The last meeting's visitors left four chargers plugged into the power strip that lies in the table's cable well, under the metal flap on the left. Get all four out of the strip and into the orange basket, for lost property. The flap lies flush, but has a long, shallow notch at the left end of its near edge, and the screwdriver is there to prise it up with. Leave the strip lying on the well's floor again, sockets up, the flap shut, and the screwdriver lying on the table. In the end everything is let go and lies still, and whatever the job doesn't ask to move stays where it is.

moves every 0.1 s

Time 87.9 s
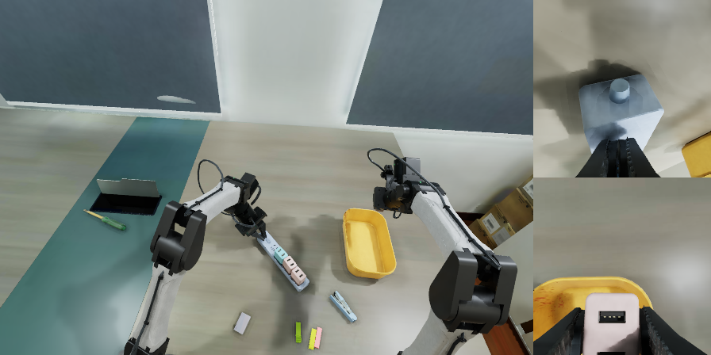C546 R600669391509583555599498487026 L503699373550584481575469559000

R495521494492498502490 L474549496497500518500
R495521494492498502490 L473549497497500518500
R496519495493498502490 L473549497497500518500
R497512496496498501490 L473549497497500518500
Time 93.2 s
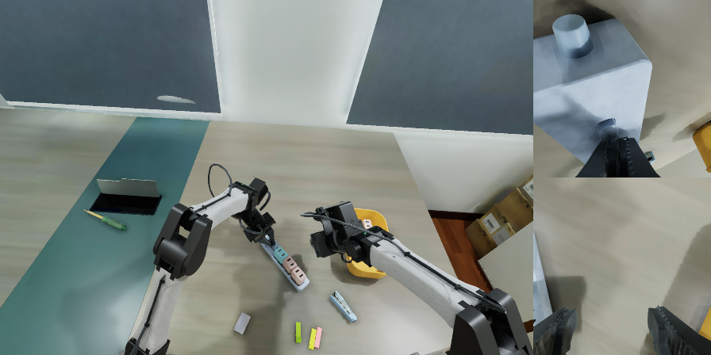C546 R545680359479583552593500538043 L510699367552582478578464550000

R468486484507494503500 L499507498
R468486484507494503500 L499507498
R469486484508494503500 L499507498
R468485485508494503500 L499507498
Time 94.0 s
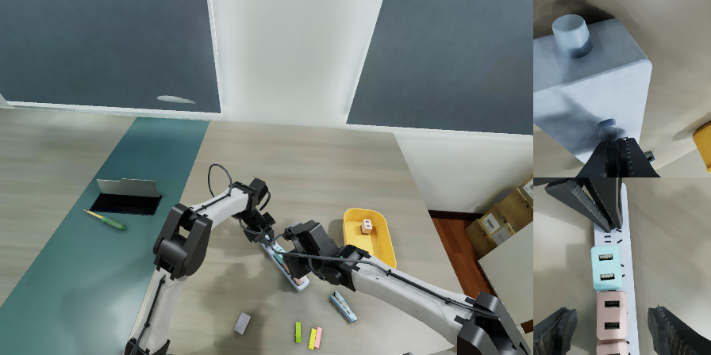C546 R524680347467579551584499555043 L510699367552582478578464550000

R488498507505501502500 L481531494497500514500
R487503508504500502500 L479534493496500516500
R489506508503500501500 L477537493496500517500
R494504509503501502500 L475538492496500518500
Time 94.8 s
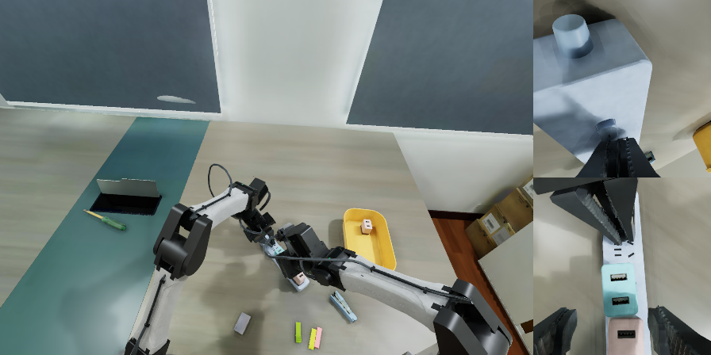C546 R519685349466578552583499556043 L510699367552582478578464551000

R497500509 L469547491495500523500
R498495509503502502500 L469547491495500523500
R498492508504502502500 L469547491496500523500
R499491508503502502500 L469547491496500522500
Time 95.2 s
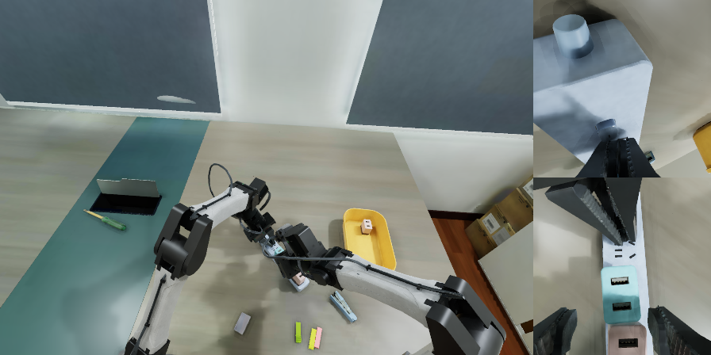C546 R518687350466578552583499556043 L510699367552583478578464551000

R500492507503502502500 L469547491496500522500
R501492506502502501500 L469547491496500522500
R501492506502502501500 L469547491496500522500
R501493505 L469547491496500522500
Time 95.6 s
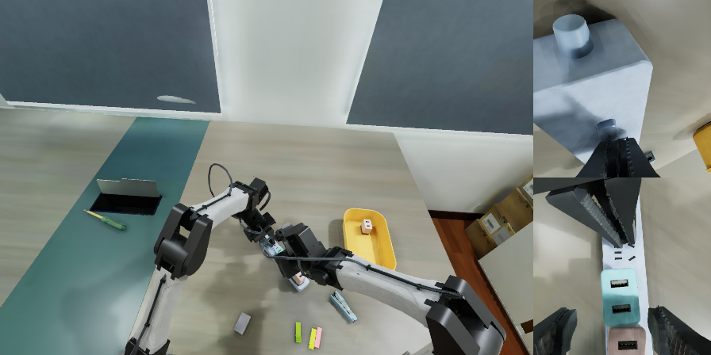C546 R518686350466578553583499556043 L510699367552583478578464551000

R500493504 L469547491496500522500
R499493503 L469547491496500522500
R498493503 L469547491496500522500
R499494502 L469547491496500522500
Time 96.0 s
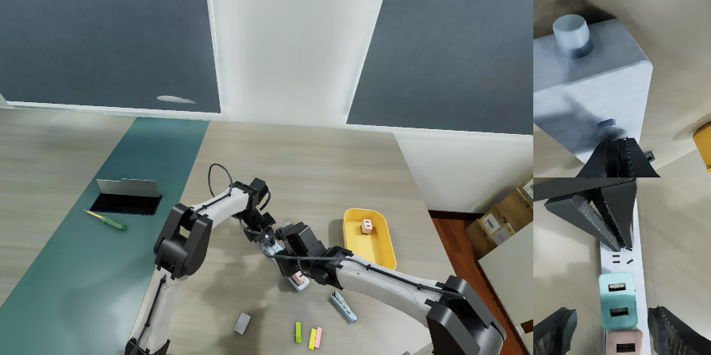C546 R518685351466577554584499555043 L510699367552583478578464551000

R499497501 L469547491496500522500
L469547491496500522500
L469547491496500522500
R500507502500498500500 L469547491496500522500
R499514504 L469547491496500522500
R498522506500496500500 L469547491496500522500
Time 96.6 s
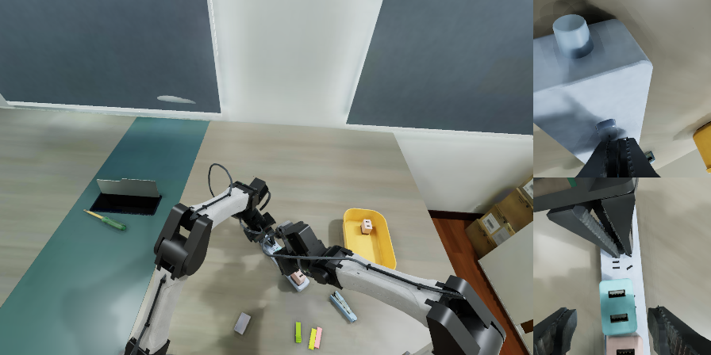C546 R517685353465576555584499555043 L510699367552583478578464551000

R498530507500495500500 L469547491496500522500
R499536506499494499500 L469547491496500522500
R499536504499493499500 L469547491496500522500
R498526502499494499500 L469547491496500522500
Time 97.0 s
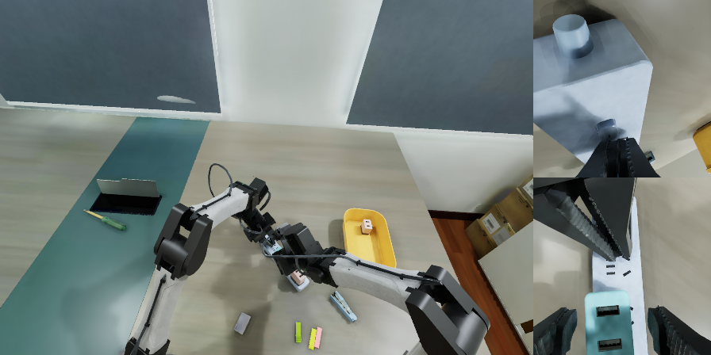C546 R517693355464576554582498557043 L510699367552583478578464551000

R499517500499495500500 L469547491496500522500
R499511498499496500500 L469547491496500522500
R501510497499497500500 L469547491496500522500
R502511496499497499500 L469547491496500522500
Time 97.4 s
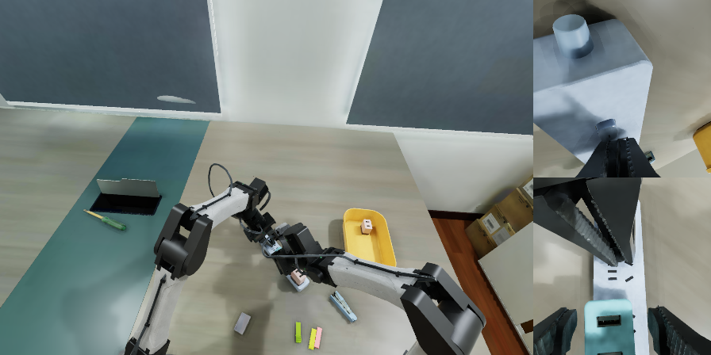C546 R516693356462575554581499558043 L510699367552583478578464551000

R502512496498498499500 L469547491496500522500
R503511496498498498460 L469547491496500522500
R502508497499499499460 L469547491496500522500
R502505498499499499474 L469547491496500522500
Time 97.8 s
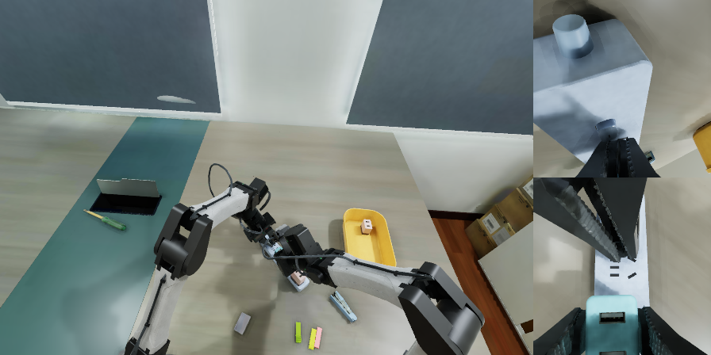C546 R516695356462576553580499560027 L510699367552582478578464551000

R502505498499500499474 L469547491496500522500
R502505498499500499474 L469547491496500522500
R496487505504500503490 L469547491496500522500
R491468511509500507490 L469547491496500522500
R493449509507500506490 L469547491496500522500
R494430507506500505490 L469547491496500522500
R500413501502500502490 L469547491496500522500
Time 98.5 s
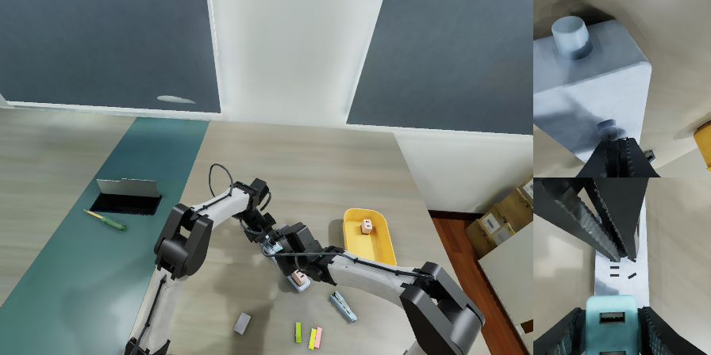C546 R517694355464579549580499560026 L511699366552582477579464550000

R498416502505500503490 L468547493497500523500
R496421505508501507490 L465549495497499524500
R505435495503501502490 L467546495497499522500
R509472489496501496490 L466547495497499522500
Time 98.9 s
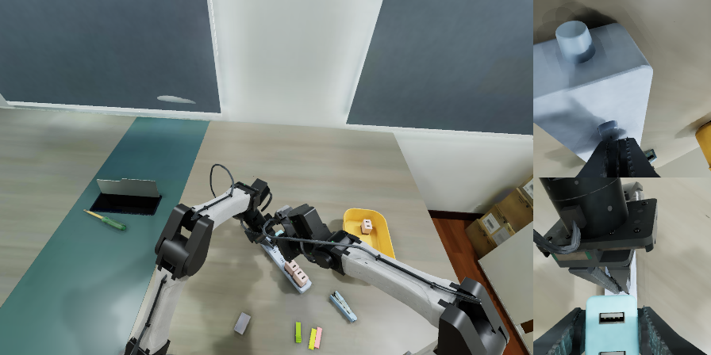C546 R515672357459574554580499560026 L511699366552582476579465550000

R509484489495501495490 L467547495497499522500
R506488492497500498490 L467547494497499522500
R504489495 L467547494497499522500
R501485498 L467547495497499522500
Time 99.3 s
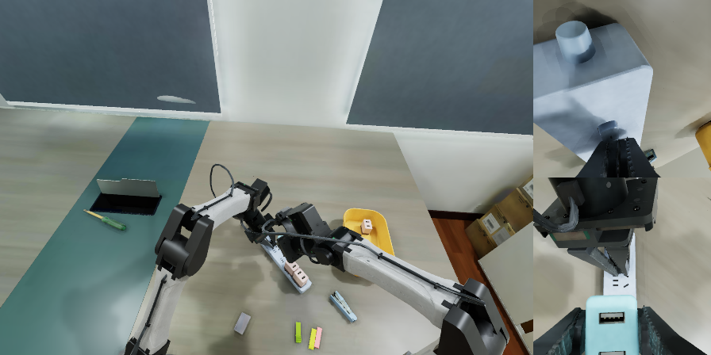C546 R517672354463578550580499560026 L511699366552582476579465550000

R500483500 L467547495497499522500
R500484501503501502490 L467547495497499522500
R500487500503501502490 L467547495497499522500
R500491500 L467547495497499522500
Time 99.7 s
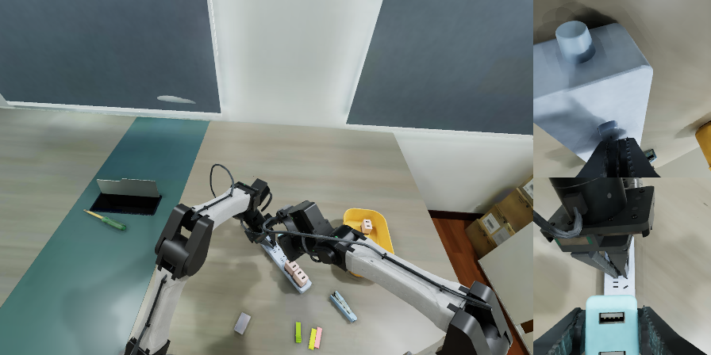C546 R517669354462577551580499560026 L511699366552582476579465550000

R499495500 L467547495497499522500
L467547495497499522500
L467547495497499522500
R507502506499503499490 L467547494497499522500
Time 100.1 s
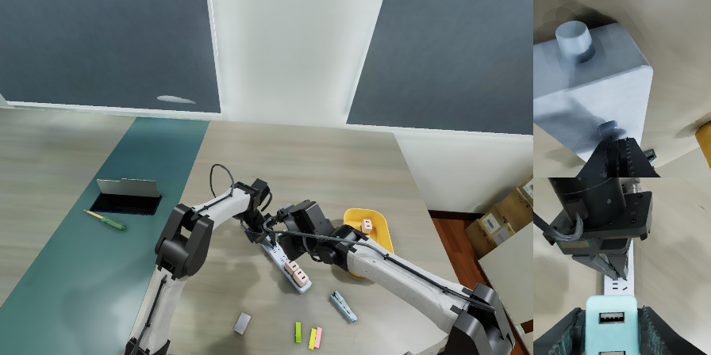C546 R518668354462576552580499560026 L511699366552582476579465550000

R525504520498509498490 L467547494497499522500
R552507537496518498490 L467547494497499522500
R583513552493528497490 L467547495497499522500
R607520554490534496490 L467547495497499522500
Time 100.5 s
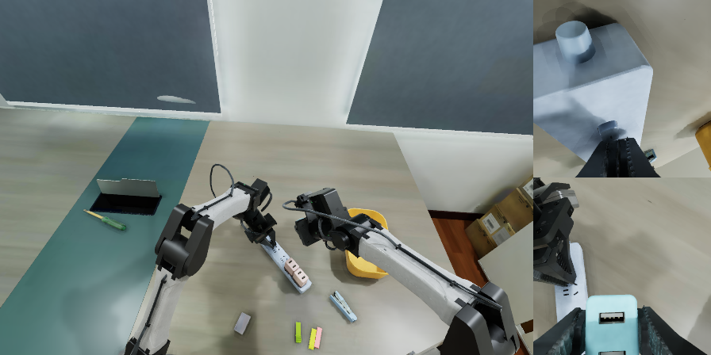C546 R536666367474577558591499542026 L511699366552582476579465550000

R618526546488536496490 L466547495497499522500
R621528532487535496490 L467547495497499522500
R612527517487532498490 L467547494497499522500
R591523506488527499490 L467547494497499522500
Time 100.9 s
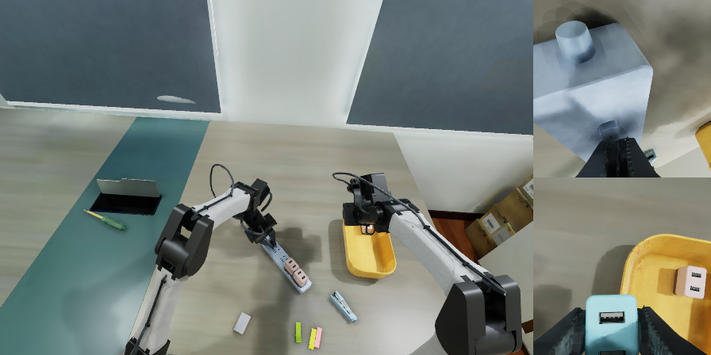C546 R576670379499583556600499503026 L511699366552582476579465550000

R560520500490518500490 L467547495497499522500
R528517497492509500490 L467547495497499522500
R506516497494502500490 L467547494497499522500
R499515497495500500490 L467547494497499522500
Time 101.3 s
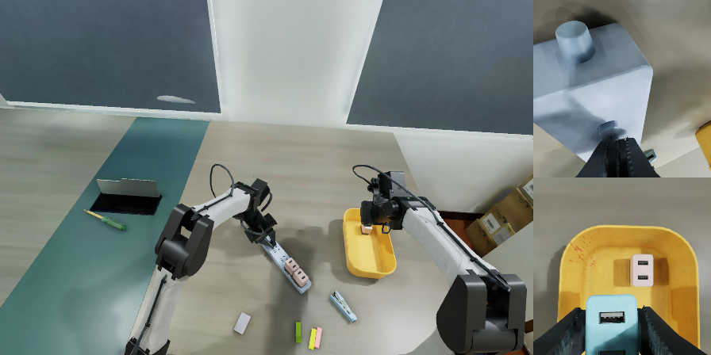C546 R588672379506585553600499491026 L511699366552582476579465550000

R499514499496500500490 L467547495497499522500
R499514499496500501490 L467547495497499522500
R499514499496500500490 L467547495497499522500
R499512499496500500490 L467547495497499522500
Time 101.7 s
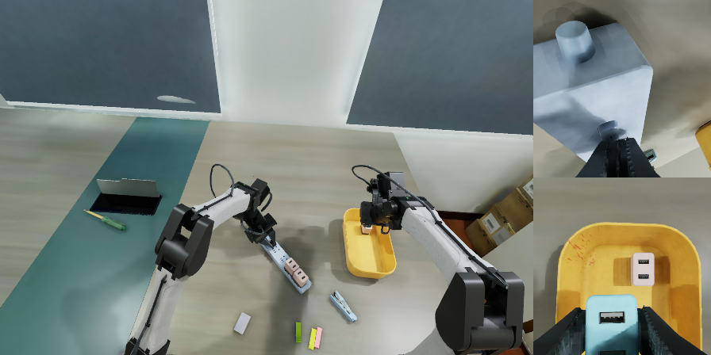C546 R588673379506586551600499491026 L511699366552582476579465550000

R499509498 L467547495497499522500
R499504498 L467547495497499522500
L467547494497499522500
L467547494497499522500
L467547494497499522500
R499510499 L475534496498499517500
R499519500 L483521497499499512500
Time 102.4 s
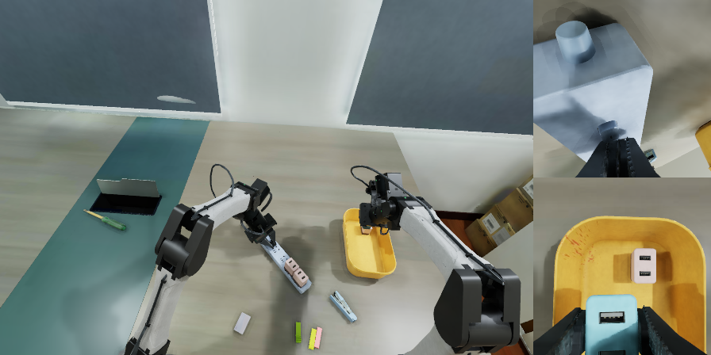C546 R588676378506587549600499491026 L511699366552582476579465550000

R500526500500501500490 L489512498499499508500
R500530501 L492498499500499505500
R500530504 L496484500500499503500
R500527505 L498474500500499501500
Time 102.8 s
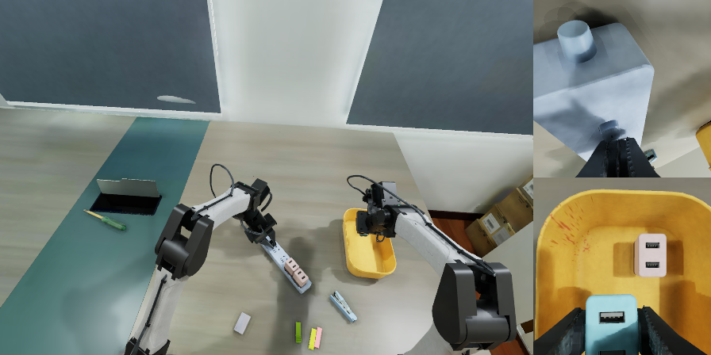C546 R587685377506588547600499490026 L511699366551583476579466550000

R500529506503501500490 L499475500
R501531506504501500490 L500478502
R501533506504502500490 L500481502
R501533506503502500490 L500482503
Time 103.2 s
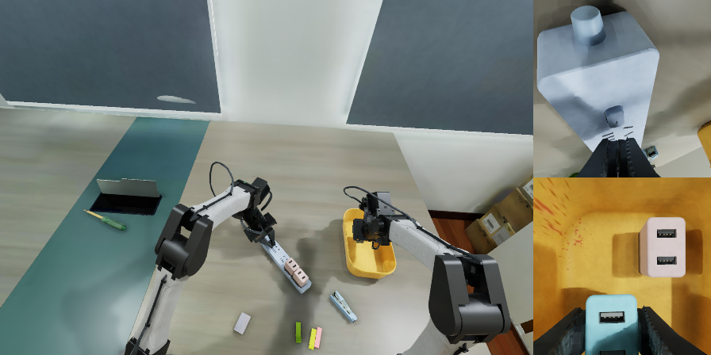C546 R587695377506588547599499489026 L510698365550583475580468551000

R501520507504501500490 L501482504
R501509508504501499490 L501482504503499499500
R501501507504500499490 L501484504503499499500
R501500505503500499490 L500487502
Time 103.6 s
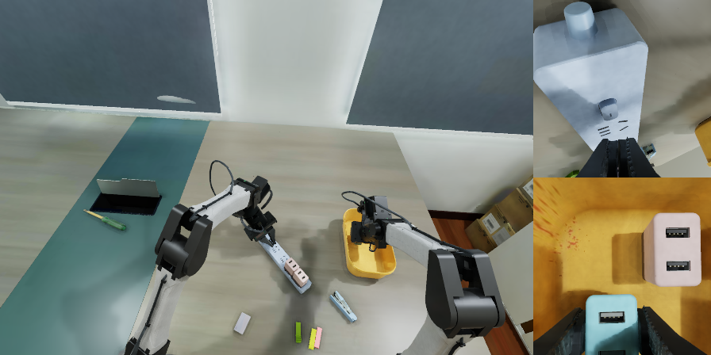C546 R587699378506587548599499489026 L510696365550583475580468551000

R501501503502500500514 L500488502
R501501502502500500514 L501489502
R501502501501500500513 L501491502
R501503499 L501496501
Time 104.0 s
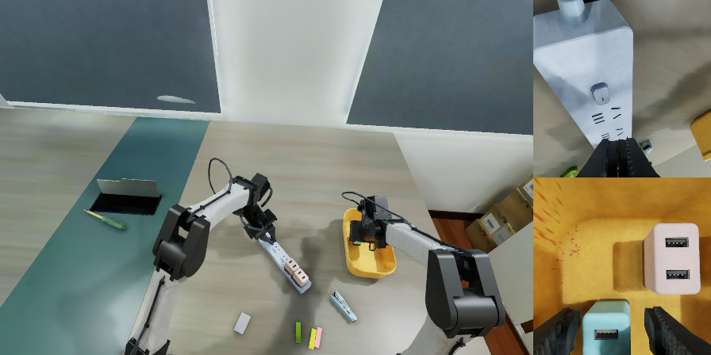C546 R587698379506586550599499489039 L511693366550583477579466551000

R501503498
R501502498 L500502500
R501487498 L504502494500499500500
R501471499 L508502488500498500500
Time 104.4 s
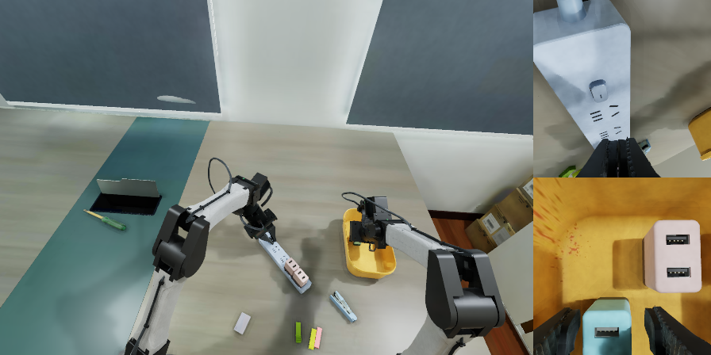C546 R587699378506587549599499489039 L511693365550583478579466551000

R500457499 L512503483500497500500
R500455502 L510503486
R498448499 L510504487500497500500
R496447494502498500500 L510505487500496500500
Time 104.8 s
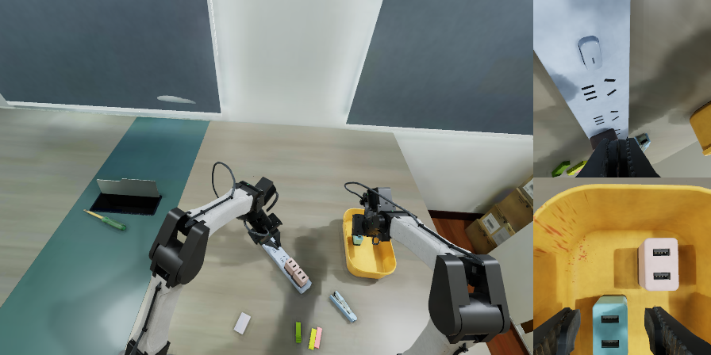C546 R587689379506587549599499489039 L514692360551583478578466552000

R494445492 L511506484500495500500
R483452485502494500500 L509505488500496500500
R473461478503490500500 L506504495
R466476470502487500500 L502513502
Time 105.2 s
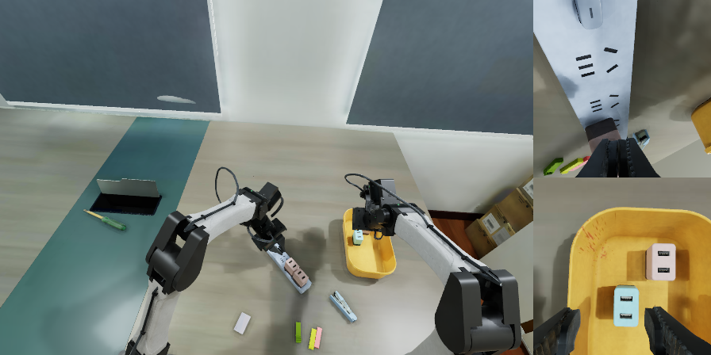C546 R582677376503585552600500494039 L518692356551583480577466554000

R464487467502485501500 L499523502
R464495466502485501500 L498530500
R464495469503484501500 L498534500
R462491473505484502500 L499528501
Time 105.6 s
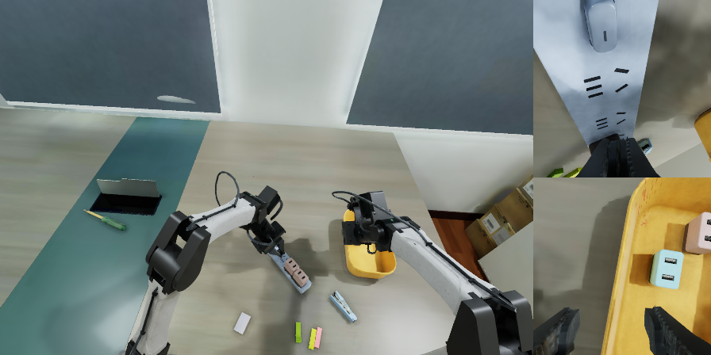C546 R571679365496586551600499509039 L517696356552583481576465555000

R461488476507484503500 L499523501
R461487477507484503505 L498521500
R462489476507484503505 L497521499
R462489477507484503500 L496521497497500502500
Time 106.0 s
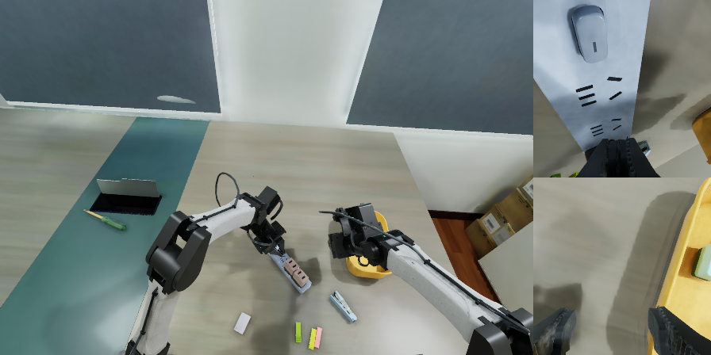C546 R559679357487584553597499525044 L518696357553583482576463554000

R462490476507485503500 L496520497497500502500
R462489476507485504500 L496519497497500502500
R462489476507485504500 L497514499
R463489476507485504500 L498507500
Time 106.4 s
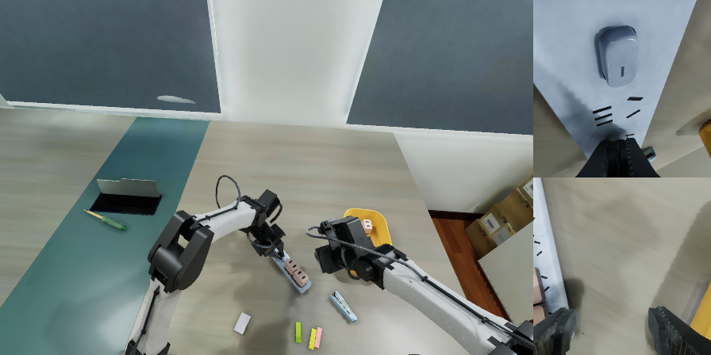C546 R547679348477582553591499541044 L517699356552583481576465555000

R462490477507485504500 L499507500
R464491478506486503500 L493513499499500505500
R466491480506487503500 L488520498498499508500
R477490488505492503500 L488519497498500508500
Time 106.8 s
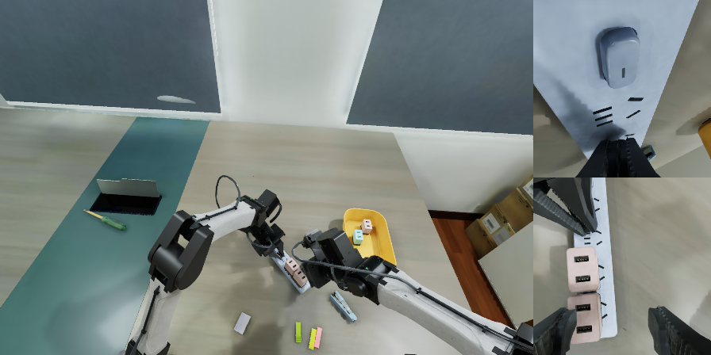C546 R535680340468580550584500555044 L517699356553583480576465555000

R481495495505494503500 L484525496498499511500
R484498500505496503500 L481529496498499514500
R482502500505496503500 L478533495498499515500
R485505503503497502500 L476535495497499517500
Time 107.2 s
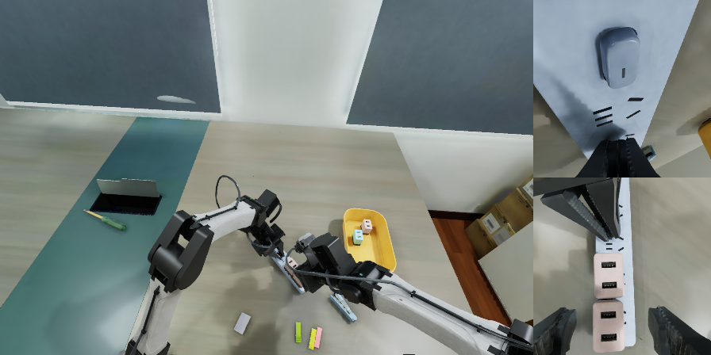C546 R531681339464578551581499559044 L517699356553583480576465555000

R489505506503498502500 L474537494497499518500
R492503508503499502500 L473539494497499519500
R493502507503499502500 L471540494497499519500
R493501507 L470542493497499520500
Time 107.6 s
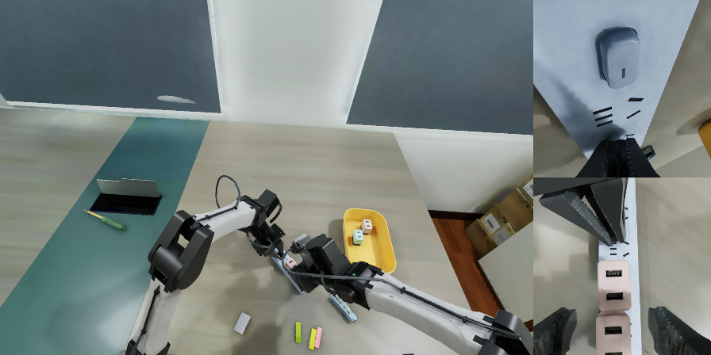C546 R529684340463578551581499559044 L517699356553583480576465555000

R494502507 L469543493497499521500
R494502507 L467545493497499522500
R496500505 L467545493497499522500
R497498503 L467545493497499522500
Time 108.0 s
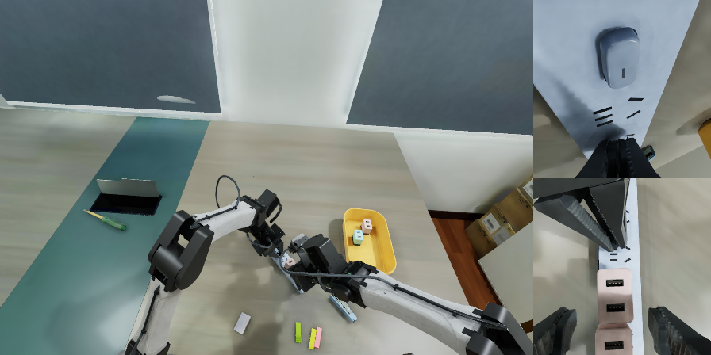C546 R527686342463578551581499559044 L517699356553583480576465555000

R498496502 L467545492497499522500
R498496502 L467545493497499522500
R499497501 L467545493497499522500
R499497501 L467545493496499522500
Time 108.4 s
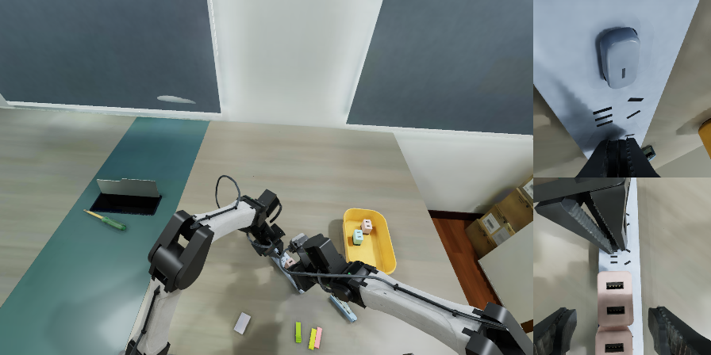C546 R527685342463577552580499559044 L517699356552583480576465555000

R499497501 L467545493497499522500
R499497501 L467545493497499522500
R499497500 L467545493497499522500
R499498500 L467545493497499522500
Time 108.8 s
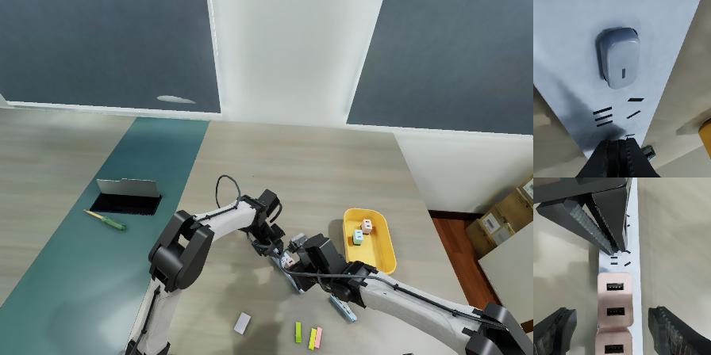C546 R527685342463577552580498560044 L517699356552583480576466555000

R499498500 L467545493497499522500
R499498500 L467545492497499522500
R500498500 L467545493497499522500
R500498500 L467545493497499522500
L467545493497499522500
L467545492497499522500
L467545493497499522500
L467545493497499522500
L467545493497499522500
L467545493497499522500
L467545492497499522500
L467545493497499522500
L467545493497499522500
L467545493497499522500
R498511504 L467545492497499522500
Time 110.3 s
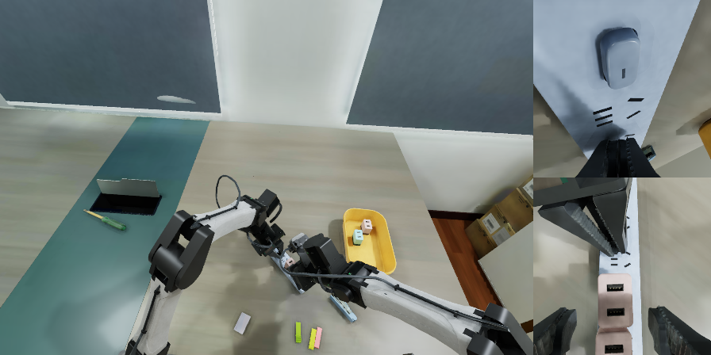C546 R527685342462576552580499560044 L517699356552583480576466555000

R496522507 L467545493497499522500
R495533510 L467545493497499522500
R495542511 L467545493497499522500
R497530509 L467545493497499522500
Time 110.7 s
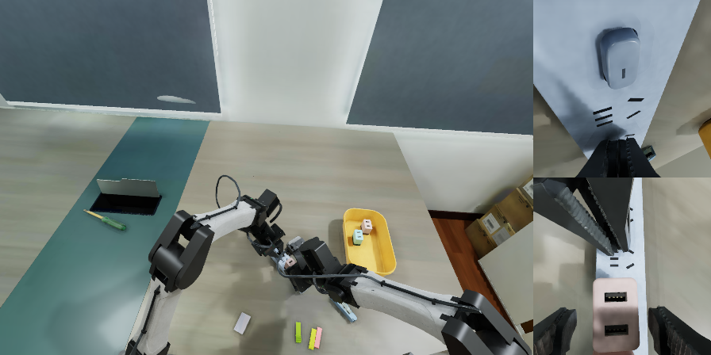C546 R526694344463577552580498560044 L517699356552583480576466555000

R497515507 L467545492497499522500
R497503505 L467545492497499522500
R498503504 L467545493497499522500
R500505502 L467545493497499522500
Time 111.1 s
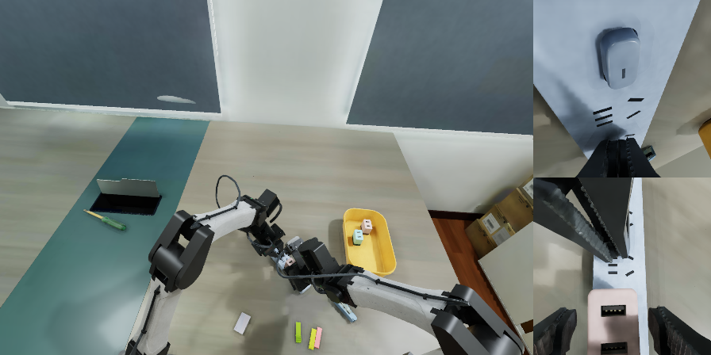C546 R525694345462576553580498560044 L517699356552583480576466555000

R501506501 L467545493497499522500
R501507500498499499460 L467545493497499522500
R501507499498499499460 L467545493497499522500
R501505499499500499474 L467545493497499522500
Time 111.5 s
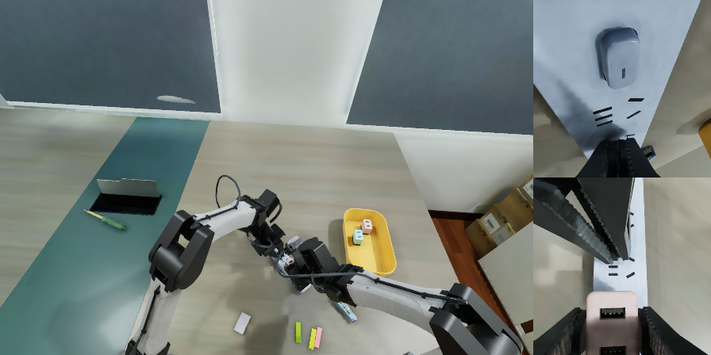C546 R525695346461576552580499561027 L517699356552583480576466556000

R502505500499500499474 L467545493497499522500
R502505500499500499474 L467545493497499522500
R496486506504500502490 L467545493497499522500
R490468513508500506490 L467545493497499522500
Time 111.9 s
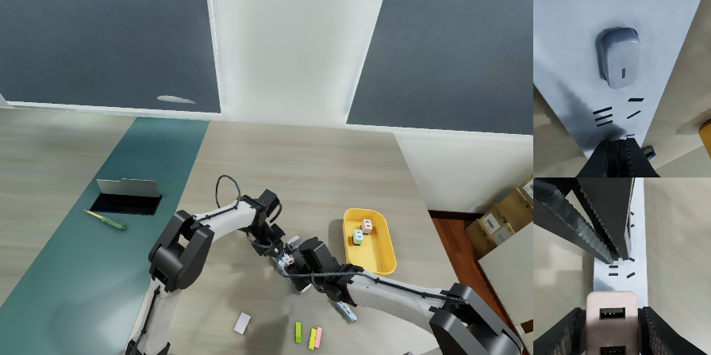C546 R525695346461576552579499561027 L517699356552583480576466556000

R492449510507500505490 L467545493497499522500
R494431507505500504490 L467545493497499522500
R499413502502500502490 L467545493497499522500
R499421502504501503490 L466545494497499522500
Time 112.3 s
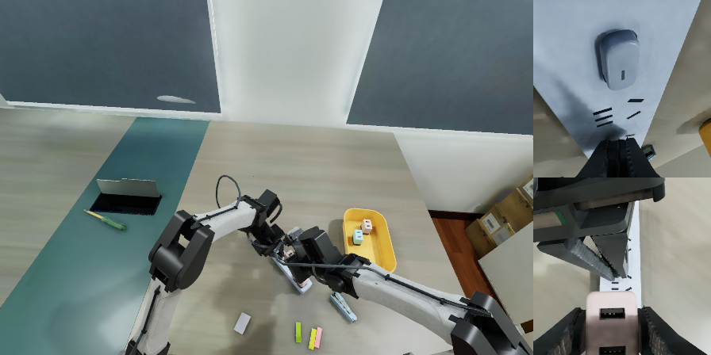C546 R523679348459574554579499561026 L518699356553583479576466555000

R508435492499501498490 L466545493497499522500
R514476484494501494490 L467545493497499522500
R513492484493500493490 L466545493497499522500
R510495489496500496490 L466545494497499522500
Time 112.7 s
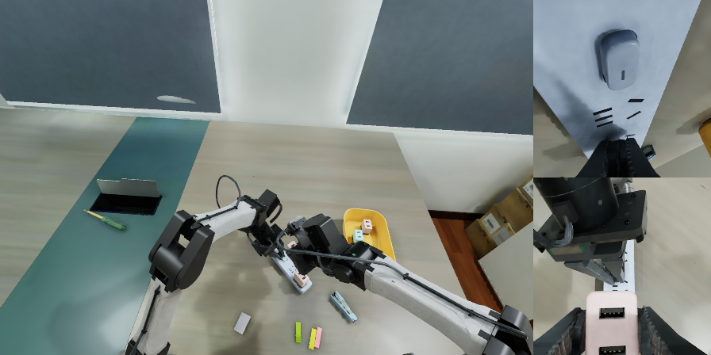C546 R524671346461577551579499561026 L518699356552583479576466555000

R506490493 L466545494497499522500
R502486497 L467545493497499522500
R501484499502501502490 L467545493497499522500
R500484500503501502490 L466545493498499522500
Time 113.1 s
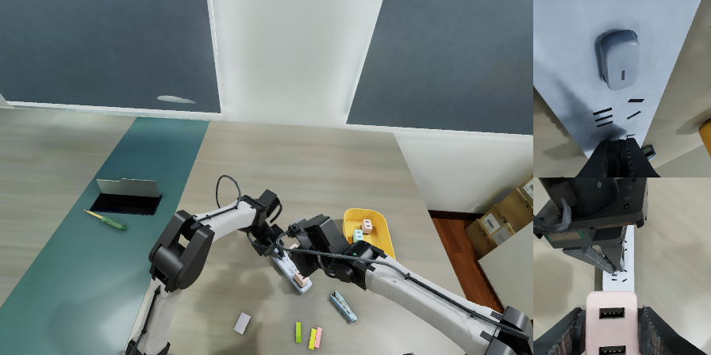C546 R526670344463578550579499561026 L518699356552583479576466556000

R500487500503501502490 L466545493497499522500
R499493501 L466545494497499522500
L466545493497499522500
L467545493497499522500
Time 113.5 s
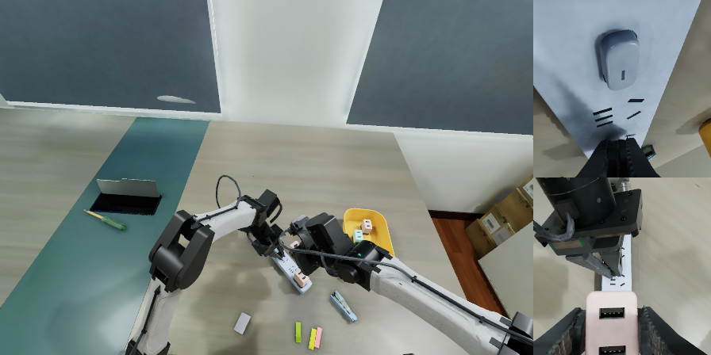C546 R526668345462576552579498561026 L518699356552583479576466556000

L467545493498499522500
L466545494497499522500
L466545494497499522500
L466545493497499522500
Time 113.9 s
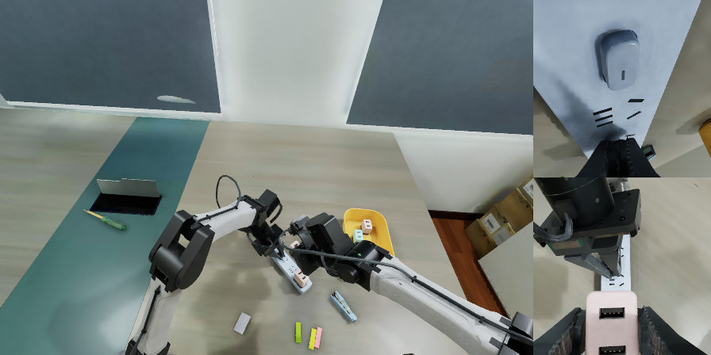C546 R526668345462576552580498560026 L518699356552583479576466556000

L467545493498499522500
R504502504499501500490 L467545493498499522500
R517504514498506499490 L466545493497499522500
R536506526497513498490 L467545494498499522500
R559510538495520497490 L466545493498499522500
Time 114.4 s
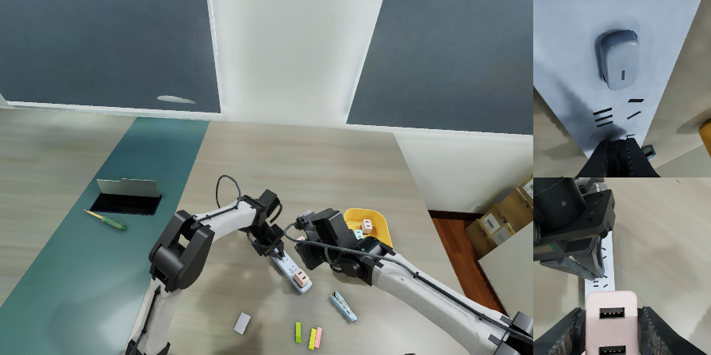C546 R533668350467577555585498553026 L518699356552583479576466556000

R577513542493525497490 L466545493498499522500
R590516539492529497490 L466545494498499522500
R598517532491530498490 L467545493498499522500
R599516521490529499490 L466545493497499522500
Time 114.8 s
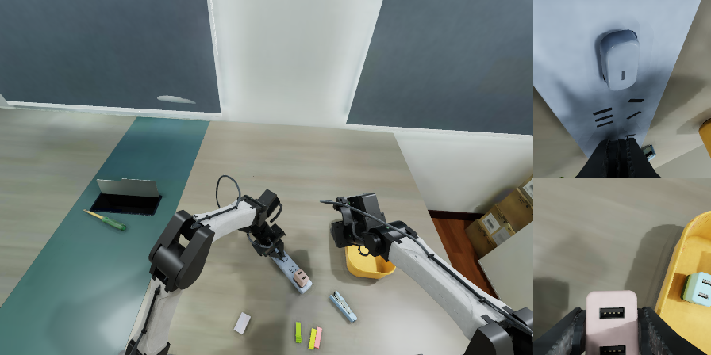C546 R564671365490581558598498520026 L518699356552583479576466556000

R594515511490527500490 L466545494497499522500
R582514502491524500490 L466545494498499522500
R564513496492518501490 L467545493497499522500
R540511494493512501490 L466545493497499522500
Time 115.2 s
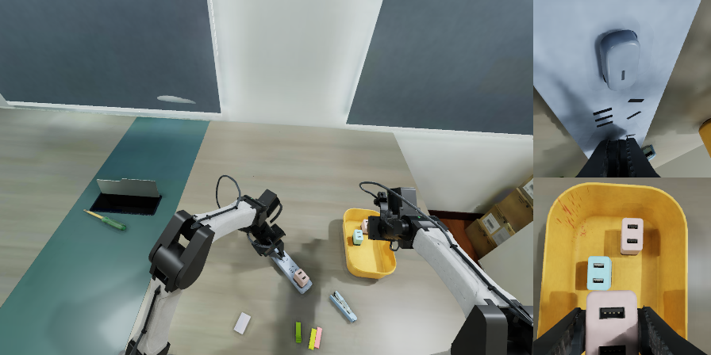C546 R592674367507585553600498491026 L518699356552583479576466556000

R518508495495505501490 L467545494498499522500
R504506496496501501490 L466545494498499522500
R499506497497499501490 L466545494498499522500
R498505497497499501490 L466545493497499522500
